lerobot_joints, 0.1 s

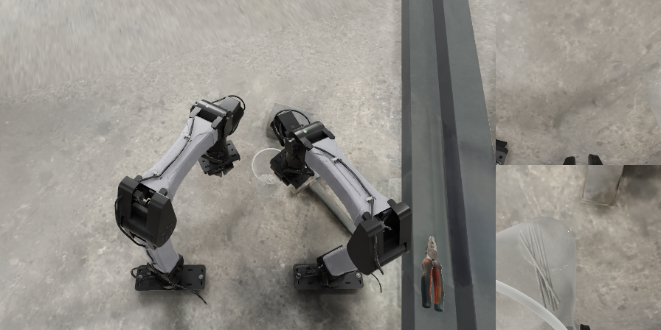R joints 26 85 77 -75 -1 73, 245 -102 172, 8 8 -99, -73 -68 -11, 5. L joints -28 98 94 -86 4 -53, 263 80 183, -6 -4 -100, 42 -91 1, 10. Camera -123 17 952, 47 -1 -88, -1 -100 1
{"right_j1.pos": 25.7, "right_j2.pos": 85.1, "right_j3.pos": 77.1, "right_j4.pos": -75.2, "right_j5.pos": -1.3, "right_j6.pos": 72.9, "right_grip.pos": 6, "left_j1.pos": -28.2, "left_j2.pos": 98.2, "left_j3.pos": 93.6, "left_j4.pos": -86.4, "left_j5.pos": 4.3, "left_j6.pos": -52.8, "left_grip.pos": 10}

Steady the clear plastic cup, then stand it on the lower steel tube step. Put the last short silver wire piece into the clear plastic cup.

{"right_j1.pos": 24.1, "right_j2.pos": 85.1, "right_j3.pos": 86.2, "right_j4.pos": -85.6, "right_j5.pos": -0.8, "right_j6.pos": 76.2, "right_grip.pos": 5, "left_j1.pos": -28.8, "left_j2.pos": 89.6, "left_j3.pos": 88.0, "left_j4.pos": -83.1, "left_j5.pos": -3.8, "left_j6.pos": -47.9, "left_grip.pos": 9}
